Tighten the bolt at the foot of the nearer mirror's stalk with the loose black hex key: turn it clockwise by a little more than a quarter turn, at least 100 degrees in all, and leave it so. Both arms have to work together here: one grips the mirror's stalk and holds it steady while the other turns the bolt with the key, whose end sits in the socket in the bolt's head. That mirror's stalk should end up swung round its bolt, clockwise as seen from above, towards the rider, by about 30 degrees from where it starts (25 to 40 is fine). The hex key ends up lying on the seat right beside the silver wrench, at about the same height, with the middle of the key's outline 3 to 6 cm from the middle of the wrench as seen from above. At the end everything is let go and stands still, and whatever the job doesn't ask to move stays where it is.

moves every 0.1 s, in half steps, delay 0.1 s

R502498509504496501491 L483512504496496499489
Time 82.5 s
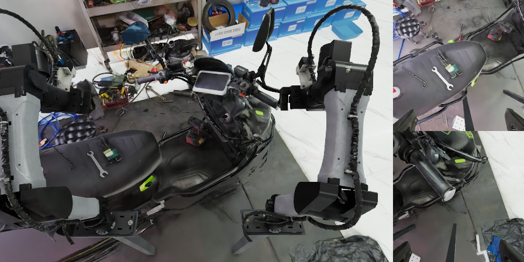C556 R572636364499588547600501501093 L405635362500587549600501499093

R506496516507492504491 L464524505493490496489
R510492535515482508486 L427552511483480492483
R512490550522474512490 L403574517476476488489
R508488566529466515486 L389592522470472486484
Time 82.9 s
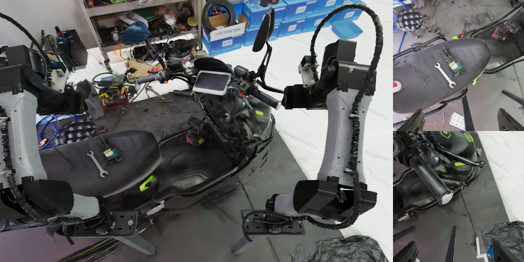C556 R574635366496586550600503503078 L398639362498590544600499508075

R502484575535458517491 L387600523469470484489
R495484577538454520487 L390606520467468484483
R491484578540450520491 L391610516467464484489
R485486577542450521486 L394612513467460484484
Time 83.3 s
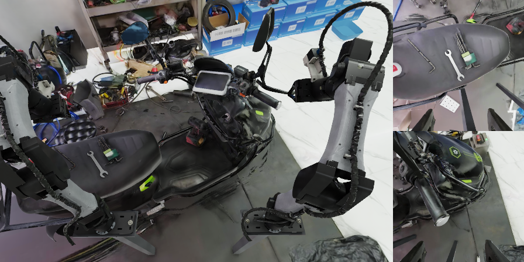C556 R578634376482578560598509517062 L379657365500597525596493527054

R482484574544448521490 L394610513467456485489
R477484568544448521495 L401614508464452487483
R476482564546450522500 L408622504460450486489
R471484559546450522500 L425626496458448486494
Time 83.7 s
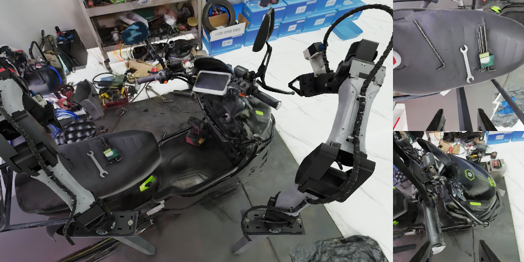C556 R578635386463565567591513539050 L362677368506600507587492548033

R468486554546450522500 L439626489458448486500
R466486547546452522500 L458612479460452486500
R467488541544456521500 L471598476462456486500
R467488533538462520500 L483576475466462487500
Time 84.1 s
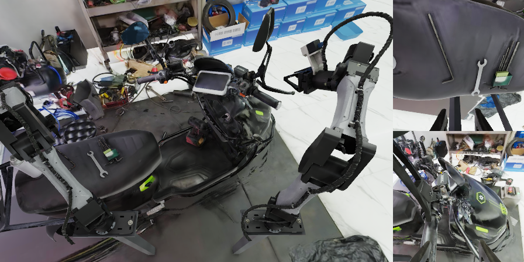C556 R575635395443548567580512559050 L352699370513599491573496568030

R468488529535466517500 L492560475470468488500
R468490523524474512500 L500540473474476489500
R468494519516482510500 L505524472478480490500
R470496513510486509500 L507510473482486491500
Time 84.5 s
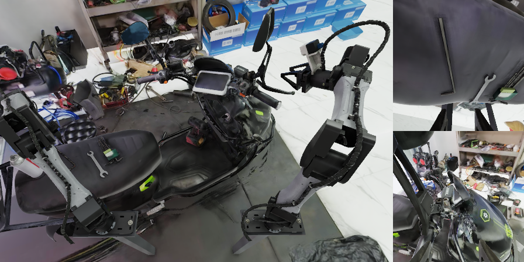C556 R573635400434535566572507569050 L349710370519597484563501578030

R473498508506490508500 L509502473485490492500
R481498503502492509500 L509500473487494493500
R484500500500494508500 L509500473487496493500
R484498498498494508500 L511500474487496493500
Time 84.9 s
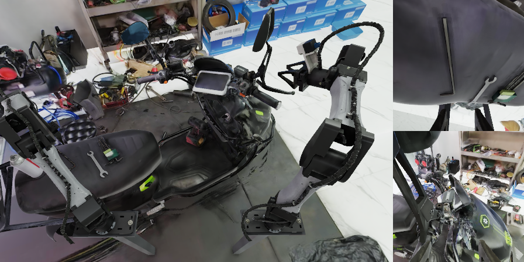C556 R571635402432533566571504571050 L349711369519597483561502580030

R484500496498494508500 L511500474487496493500
R484500496498494508500 L511500474487496493500
R484500496498494508500 L511500474487496493500
R484500496498494508500 L511500474487496493500
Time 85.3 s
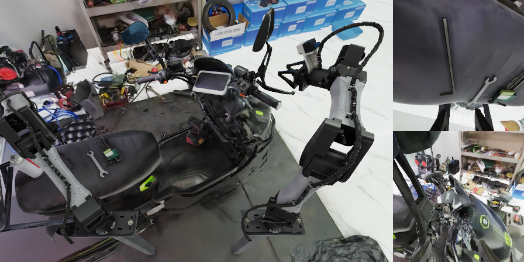C556 R571635402432533566571504571050 L349711369520597483560502580030

R484500496498494510500 L508500477489496493500
R485500494498494510500 L506502483491498496500
R487500495498494508500 L504502491495500497500
R489498495499494506500 L503500497
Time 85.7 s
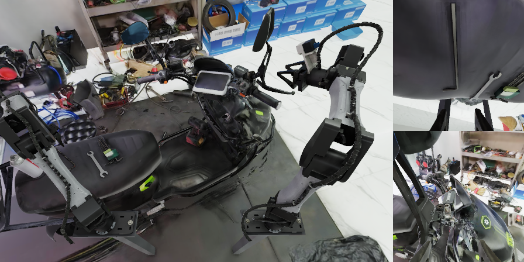C556 R570635402432532565570505571050 L350711367522595479559504581030

R491498496499494506500
R491498496499494506500
R491498496499494506500
R491498496499496506500
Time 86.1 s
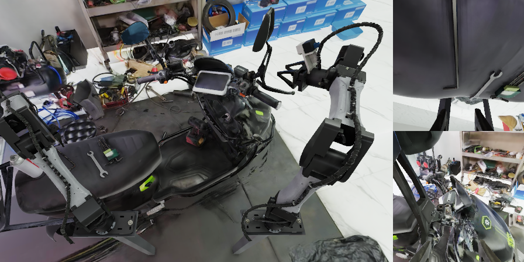C556 R570635402431532565570505571050 L350710366523595479559504581030

R490498498499496506500
R490498498499496506500
R490498498499496504500
R490498498499496504500
R491500496499496504500
R491498496499496504500
R493498496499496504500
R493500496499496504500
R491500496499496504500
R491498496499496504500
R491498496499496504500 L500506498
R491498496499496504500 L503510497498500500500
R493500496499496504500 L503516495
R493500496499496504500 L504522493
R493498496499496504500 L506524493496500499500
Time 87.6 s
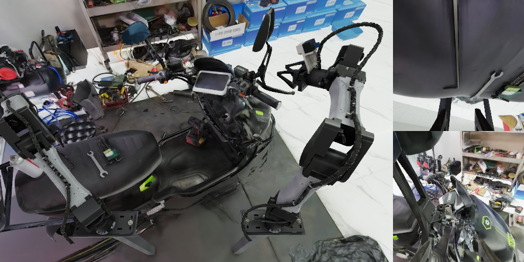C556 R570635402431532565570505571050 L350711366523595478559505581030

R493500496499496504500 L504524493
R492498498499496504500 L503524495
R493500496499496504500 L503522495498498501500
R493500496499496504500 L503522495
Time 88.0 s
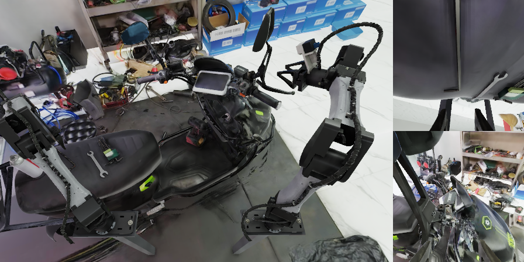C556 R570635402431532565570505571050 L351713365524594476559505580030

R492500498499496504500 L503524497
R492500498499496504500 L505524495
R493500496499496504500 L503522497498498501500
R493500496499496504500 L502522499
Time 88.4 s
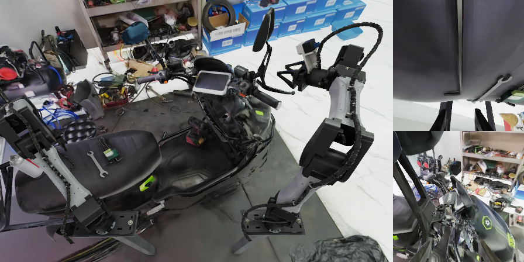C556 R570635402431532565570505571050 L351716364524594475559506580030

R493500496499496504500 L502520499
R493500496499496504500 L502524499
R492500498499496504500 L503526497498498501500
R494500499 L505526497
